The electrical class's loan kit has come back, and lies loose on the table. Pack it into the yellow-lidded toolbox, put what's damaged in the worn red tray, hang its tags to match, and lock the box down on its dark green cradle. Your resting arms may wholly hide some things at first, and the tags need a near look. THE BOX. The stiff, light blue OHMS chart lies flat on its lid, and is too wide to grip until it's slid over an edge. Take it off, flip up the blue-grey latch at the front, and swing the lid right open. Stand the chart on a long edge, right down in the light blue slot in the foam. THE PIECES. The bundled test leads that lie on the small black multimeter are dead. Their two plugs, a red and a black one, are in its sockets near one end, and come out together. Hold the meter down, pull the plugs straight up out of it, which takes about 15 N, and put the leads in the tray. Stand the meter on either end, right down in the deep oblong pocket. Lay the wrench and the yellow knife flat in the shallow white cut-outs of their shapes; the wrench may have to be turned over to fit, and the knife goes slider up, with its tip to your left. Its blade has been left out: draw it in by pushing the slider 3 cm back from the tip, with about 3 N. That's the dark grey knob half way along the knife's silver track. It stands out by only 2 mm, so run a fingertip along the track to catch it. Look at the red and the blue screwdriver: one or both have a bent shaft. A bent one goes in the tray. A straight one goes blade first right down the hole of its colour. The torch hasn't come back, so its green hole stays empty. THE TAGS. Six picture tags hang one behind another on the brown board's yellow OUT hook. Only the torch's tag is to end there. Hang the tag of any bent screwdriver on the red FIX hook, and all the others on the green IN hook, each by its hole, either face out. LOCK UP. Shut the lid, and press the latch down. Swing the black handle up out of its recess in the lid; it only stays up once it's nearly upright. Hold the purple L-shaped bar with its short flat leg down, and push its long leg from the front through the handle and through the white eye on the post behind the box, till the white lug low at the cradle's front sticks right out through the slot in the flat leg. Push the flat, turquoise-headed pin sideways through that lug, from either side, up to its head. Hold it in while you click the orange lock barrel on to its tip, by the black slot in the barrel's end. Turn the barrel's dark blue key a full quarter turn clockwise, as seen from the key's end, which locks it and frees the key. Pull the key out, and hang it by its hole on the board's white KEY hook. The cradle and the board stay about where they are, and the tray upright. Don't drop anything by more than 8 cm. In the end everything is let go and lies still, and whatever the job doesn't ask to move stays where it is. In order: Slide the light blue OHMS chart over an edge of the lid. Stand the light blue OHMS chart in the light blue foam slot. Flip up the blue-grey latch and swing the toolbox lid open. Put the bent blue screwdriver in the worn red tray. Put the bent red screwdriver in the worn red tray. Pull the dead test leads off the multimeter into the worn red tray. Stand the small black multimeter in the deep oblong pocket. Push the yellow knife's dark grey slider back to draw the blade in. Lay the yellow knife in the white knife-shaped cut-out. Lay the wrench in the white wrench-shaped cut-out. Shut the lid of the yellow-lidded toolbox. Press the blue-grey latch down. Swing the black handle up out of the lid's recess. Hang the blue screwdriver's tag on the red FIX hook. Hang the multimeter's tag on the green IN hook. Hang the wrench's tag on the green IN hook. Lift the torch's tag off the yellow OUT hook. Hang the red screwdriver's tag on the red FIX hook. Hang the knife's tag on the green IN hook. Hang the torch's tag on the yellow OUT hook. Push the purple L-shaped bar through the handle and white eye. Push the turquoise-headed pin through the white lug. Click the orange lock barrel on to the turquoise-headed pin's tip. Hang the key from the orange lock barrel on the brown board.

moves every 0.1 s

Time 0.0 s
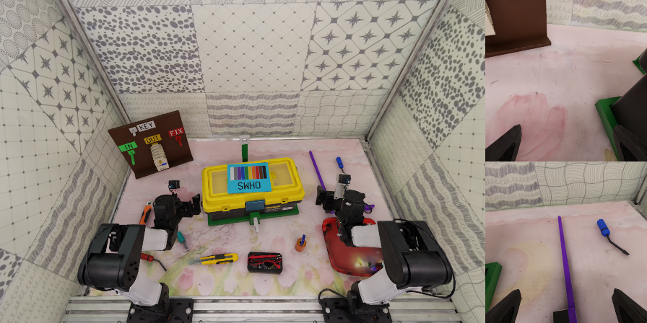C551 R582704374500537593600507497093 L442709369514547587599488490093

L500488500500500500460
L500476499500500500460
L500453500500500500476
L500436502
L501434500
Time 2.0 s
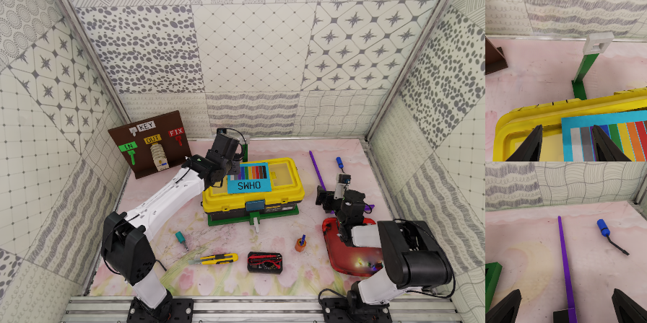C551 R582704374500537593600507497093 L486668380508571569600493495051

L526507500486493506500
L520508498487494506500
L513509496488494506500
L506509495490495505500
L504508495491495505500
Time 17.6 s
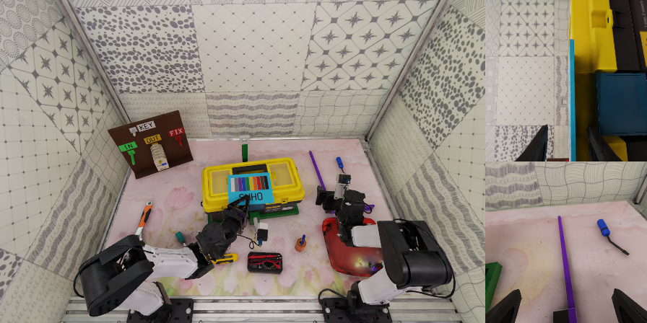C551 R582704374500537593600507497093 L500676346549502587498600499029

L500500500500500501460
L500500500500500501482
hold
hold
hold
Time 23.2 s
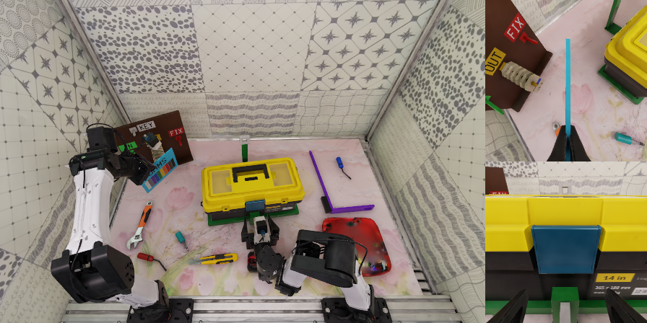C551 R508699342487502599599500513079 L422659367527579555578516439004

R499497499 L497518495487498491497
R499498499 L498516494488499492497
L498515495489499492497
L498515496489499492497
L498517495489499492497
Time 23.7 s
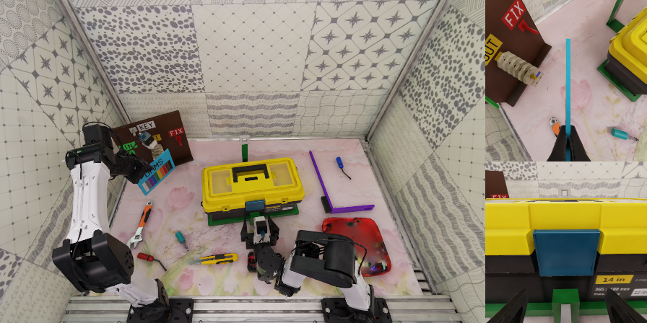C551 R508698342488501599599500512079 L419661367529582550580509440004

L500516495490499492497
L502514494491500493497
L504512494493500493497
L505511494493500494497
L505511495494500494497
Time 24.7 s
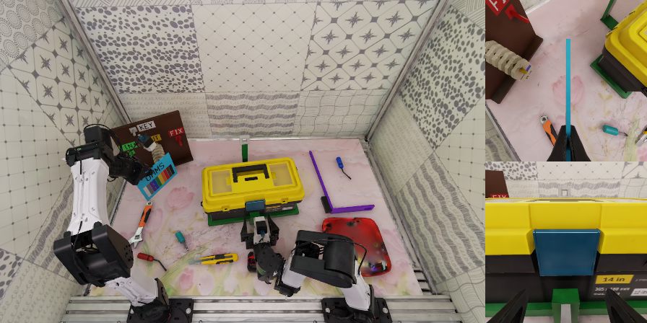C551 R508698342488501599599500512079 L419664366534583544580499440004

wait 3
R499501506
R498501511
R498501514
R500502512
R500503510
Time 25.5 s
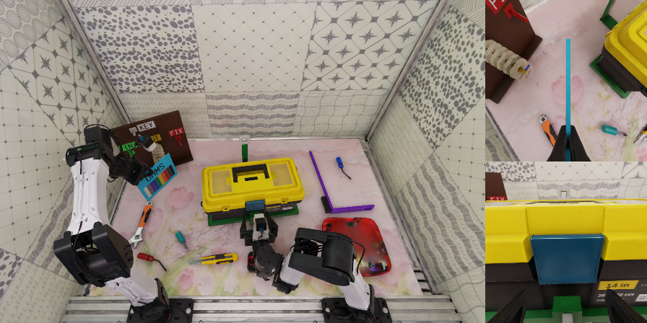C551 R508698344489501599599501511079 L419664366534583544580498440004

R499503509
R498503511
R499503512
R499503512
R500503509
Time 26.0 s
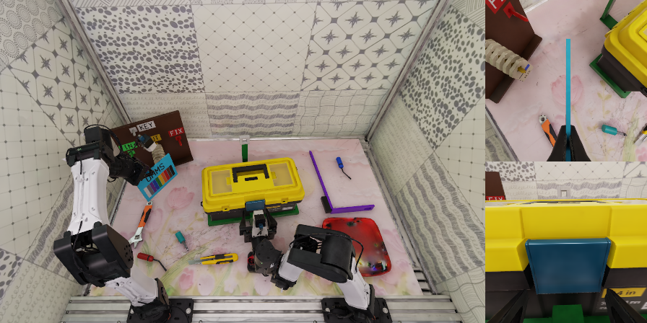C551 R507698347489501599599502511079 L419664366534583543580498441004

R500503506
R500503504
R500503503
R500503503
R501503503
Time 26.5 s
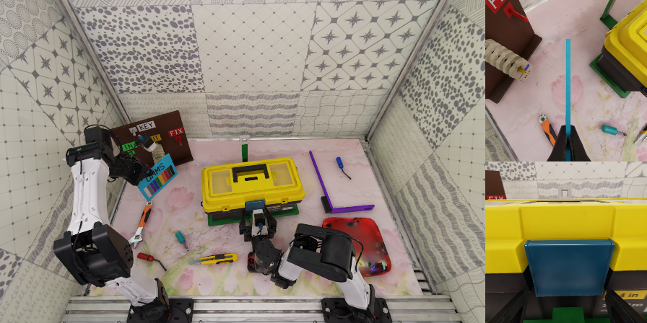C551 R507698348488501599599501512079 L419664366534583543580498441004

R501502503
R501501502
R501501502
R501500501
R501500501500500501478
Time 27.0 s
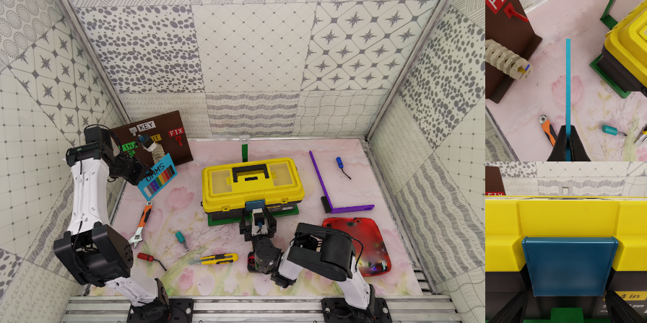C551 R507699349488502599599499512074 L419664366534583544580498441004

R500499500500500501478
R500498499500500501488
R499498499500499502495
R499498499500499501495
R499498499500499501495
R499498499500499501505
R499498499
R499498499
R499498499
R499498499
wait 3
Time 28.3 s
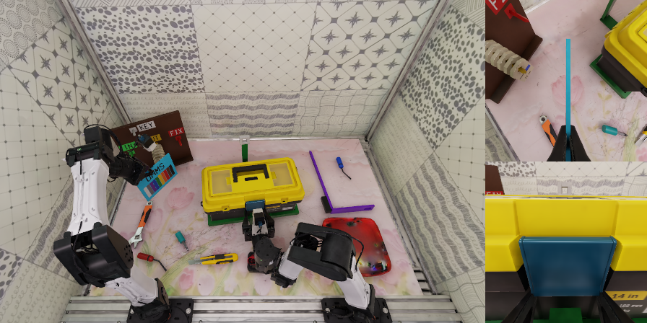C551 R507699349488502599599499512061 L419664366534583544580499441004

hold
R501497491
R502495483
R504491478
R504487474
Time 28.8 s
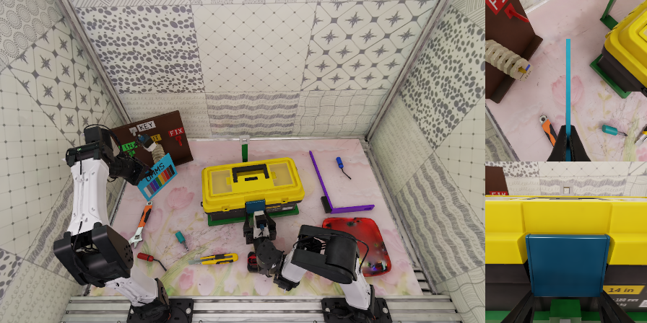C551 R508698345486503599599500514062 L419664366534583544580499441004

R504482475
R504479477501503500500
R504474483501503499500
R503470487
R503462494498502499500
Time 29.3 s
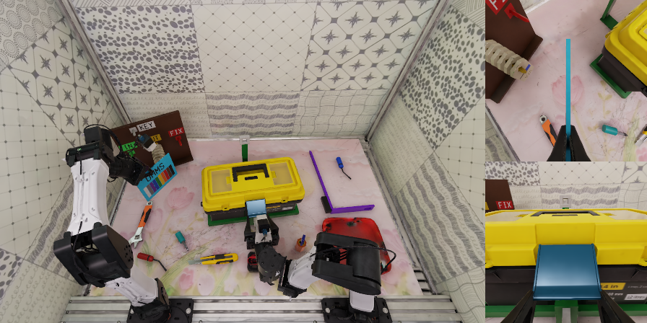C551 R509689339486503599599502514062 L419664366534583544580499441004

R502456499497502498500
R501453505495502497500
R500455510495503496500
R499459514494502495500
R498459517494502494500
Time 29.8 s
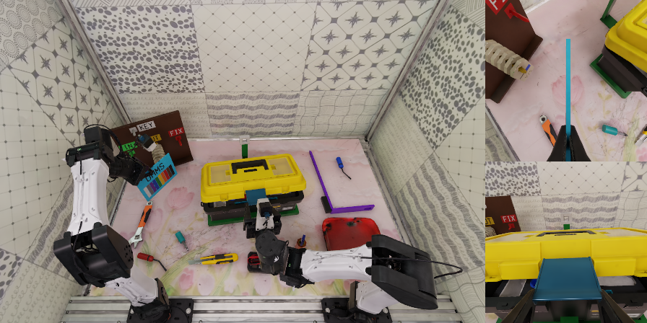C551 R508671342486509599599505514062 L419664366534583544580499441004

R498459521494502494500
R497458524494501493500
R496460527494501493500
R496462529494500493500
R495465531494500493500
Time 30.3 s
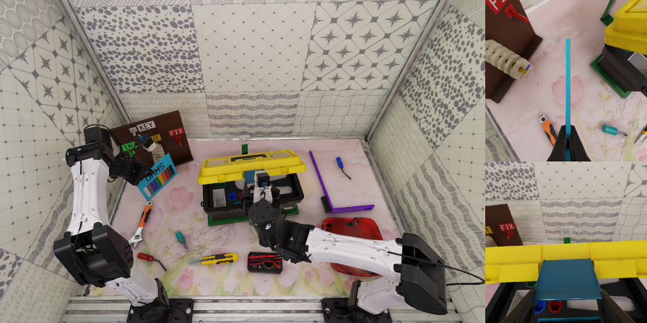C551 R507656352486518597599505513062 L419664366534583544580499441004

R495466534495500494500
R494468537496500494500
R494470539496500494500
R493473541496500494500
R493475542496500494500
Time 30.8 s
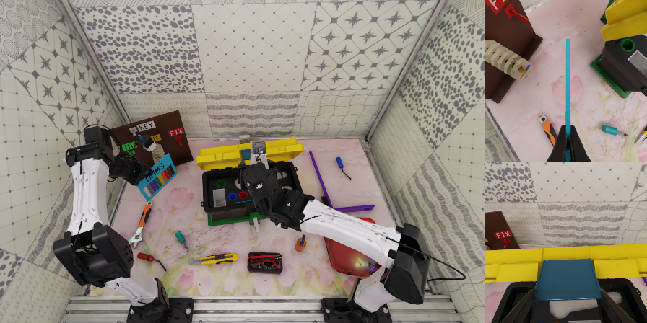C551 R505646367486527595599505513062 L419664366534583544580499441004

R495482530498500494500
R495484530498500494500
R496484534498500494500
R495485530500500494500
R495488530500499494500
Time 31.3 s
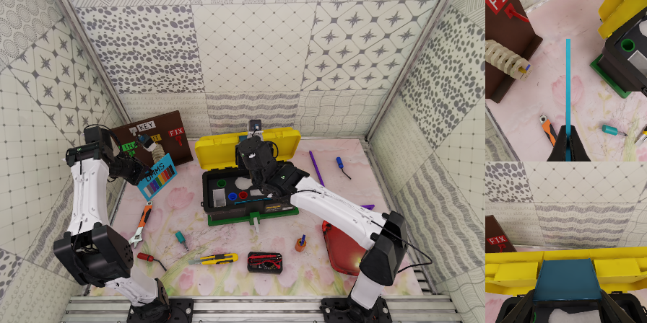C551 R503643379487534593599505512062 L419664366534583544580499441004

R496489528501500494500
R495489530500500494500
R495489526501499495500
R496490521502499495500
R497491518503500495500
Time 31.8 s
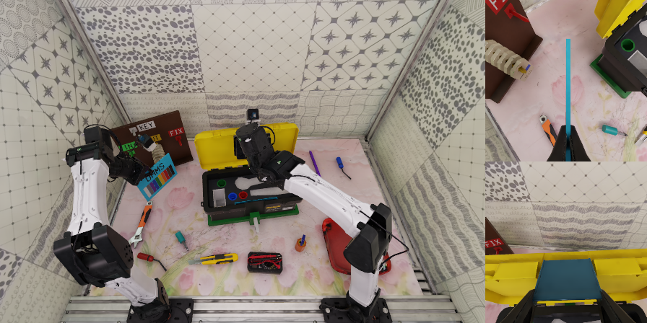C551 R502643387487538592599505512062 L419664366534583544580499441004

R497490517503500495500
R497490517503500495500
R497491516504499495500
R497491516504499495500
R497490516504499495500
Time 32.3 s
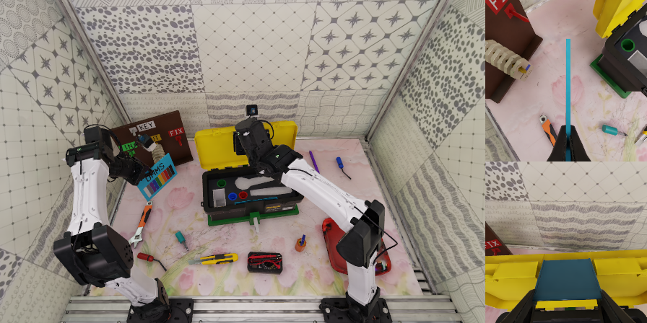C551 R502643391487540591599505512062 L419664366534583544580499441004

R498490516504500495500
R498490512505500495500
R498489509505499495500
R498489507505499495500
R498489507505499495500
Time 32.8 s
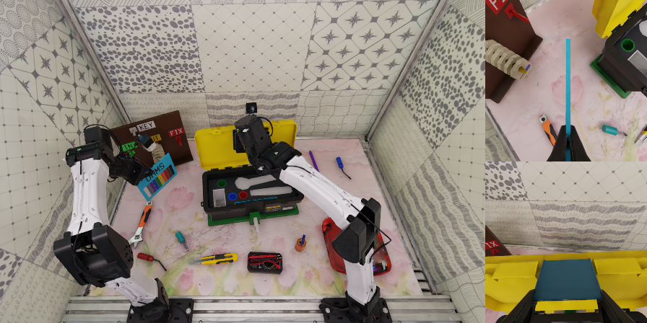C551 R501643393487541590599505512062 L419664366534583544580499441004

R499489508506500495500
R499489507506499495500
R500489505506500495500
R501489504505500495500
R501489503505500496500
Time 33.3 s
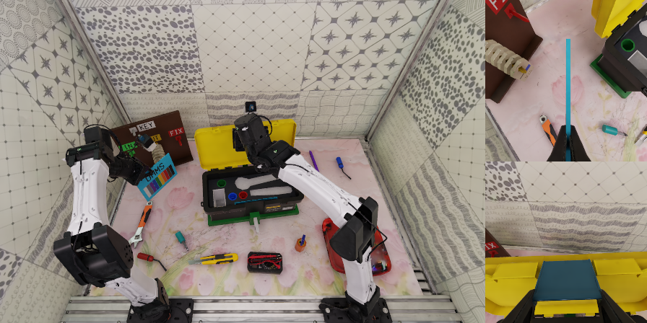C551 R501643394488540591599504512062 L419664366534583544580499441004

R502489502505500496500
R502491501504500497500
R502494500
R502496499
R502498498
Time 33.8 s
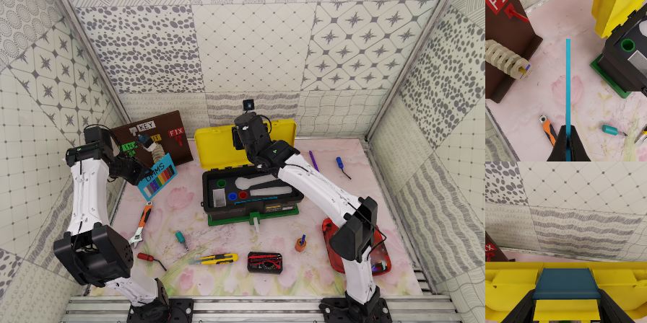C551 R501641396488537592599499513062 L419664366534583544580499441004

R502499498
R502500497
R502500497
R502500497
R502500497
R502500497
R502500497
R502501498
R501500498
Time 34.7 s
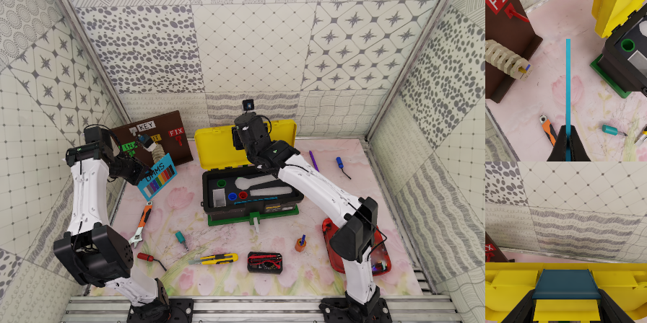C551 R501641395488537592599498513062 L419664366534583544580499441004

hold
hold
hold
hold
hold
hold
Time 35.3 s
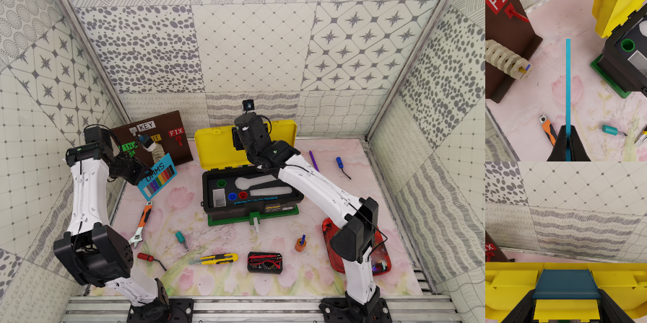C551 R501641395488537592599498513062 L419664366534583544580499441004

R501501501499501502519 L511496499500503499497
R501501501499501502519 L522492497500506498497
R501499494499499501513 L535487495501510498497
R499499486498497499500 L544481493502513497497
R498501481497496498500 L546477492503513496497
